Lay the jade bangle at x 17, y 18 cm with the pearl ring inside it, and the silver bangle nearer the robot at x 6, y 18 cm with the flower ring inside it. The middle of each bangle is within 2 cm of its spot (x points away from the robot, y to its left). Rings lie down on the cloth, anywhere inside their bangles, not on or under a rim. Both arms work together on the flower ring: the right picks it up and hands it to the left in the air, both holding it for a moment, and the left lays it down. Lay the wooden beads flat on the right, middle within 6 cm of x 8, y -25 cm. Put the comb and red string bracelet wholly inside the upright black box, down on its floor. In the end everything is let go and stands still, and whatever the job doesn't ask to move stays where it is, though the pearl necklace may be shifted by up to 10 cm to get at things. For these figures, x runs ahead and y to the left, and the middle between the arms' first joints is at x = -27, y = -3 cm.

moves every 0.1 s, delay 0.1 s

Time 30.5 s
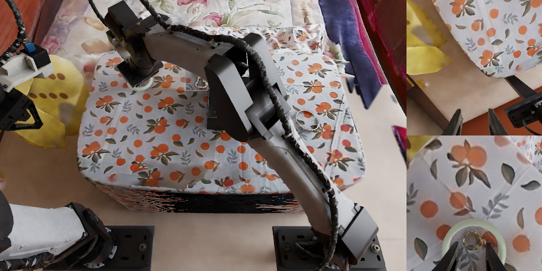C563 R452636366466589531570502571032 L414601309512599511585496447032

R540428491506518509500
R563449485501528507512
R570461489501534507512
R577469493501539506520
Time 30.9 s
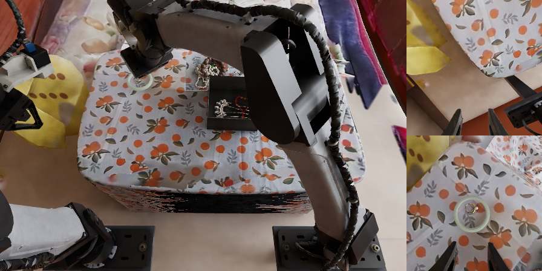C563 R465622357469588535582506558043 L414601309512599511585496447032

R582472494501542506514
R582472493501543506520
R583472490501543506514
R584475488500542505520
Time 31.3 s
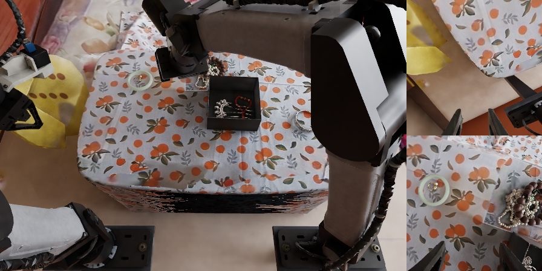C563 R488619352482589541597510522069 L414601309512599511585496447032

R587480484498542504514
R590487480497542503507
R591493477496542502500
R590499474495542501500
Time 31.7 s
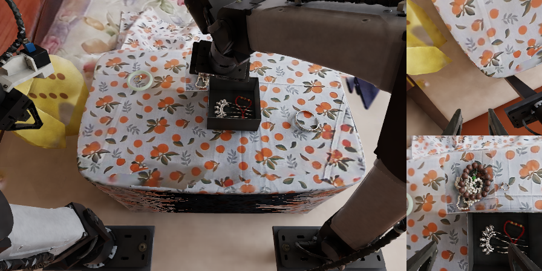C563 R512615348494591542597515482082 L414601309512599511585496447032

R589501473495541501500
R588505471494541500500
R588508470494540500500
R586510469494540500500
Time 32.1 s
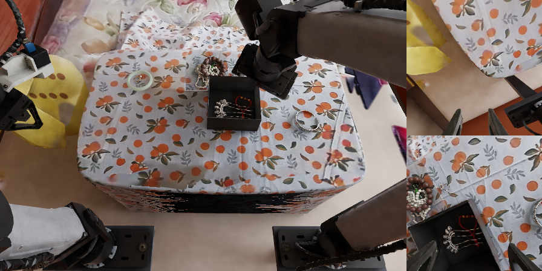C563 R537618342507594534581515443082 L414601309512599511585496447032

R585512468494539500500
R573524470495533499500
R560537473495528499500
R536539480497517499500
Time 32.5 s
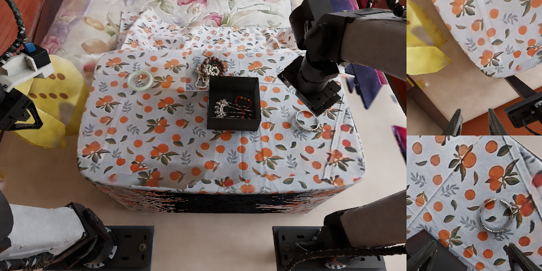C563 R561626334517596522554510416082 L414601309512599511585496447032

R519534491501509499500
R508520499503504498500
R506509501503502498500
R506501501503502498500
